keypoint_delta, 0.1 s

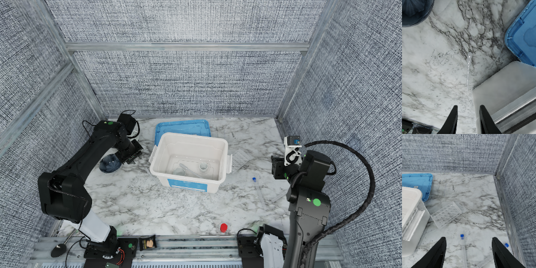R 291 571 365, 3 51 86, 100 -4 -1, 54. L -290 714 448, 8 99 13, 72 -15 68, 28. Camera 877, 0 77 64, 100 0 0

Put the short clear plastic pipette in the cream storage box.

R500500500496500500504500500 L484526532520500482509501481
